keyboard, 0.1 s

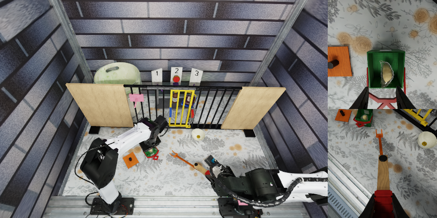R 203 696 215, -39 77 50, 75 -5 66, 23. L -75 800 398, -13 98 16, 84 3 54, 40. Camera 886, 1 77 64, 100 -1 0

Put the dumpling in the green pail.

R> x23 L> d1
